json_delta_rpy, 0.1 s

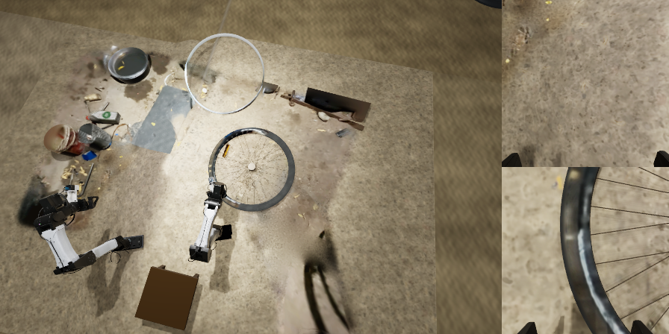R 261 -350 159, 45 13 -88, 22 -98 -3, 66. L 278 353 314, 48 1 -88, 1 -100 0, 95. Camera 63 -556 1414, 25 -3 -97, -12 -99 0

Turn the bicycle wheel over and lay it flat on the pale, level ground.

{"right": {"position": {"x": -0.3, "y": 1.6, "z": -16.2}, "rotation": {"roll": 0.2, "pitch": -0.8, "yaw": 1.1}, "grip": 0.69}}
